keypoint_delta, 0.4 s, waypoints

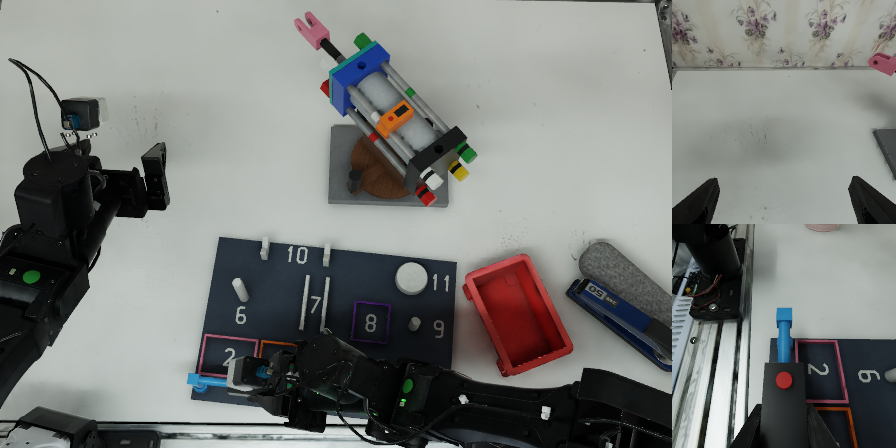R -90 916 113, -81 59 8, 10 0 99, 26. L -256 784 383, 11 47 87, 99 -7 -9, 90. Camera 990, 1 94 34, 100 -1 0

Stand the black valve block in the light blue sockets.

R499515499502498526497498475 L500500500
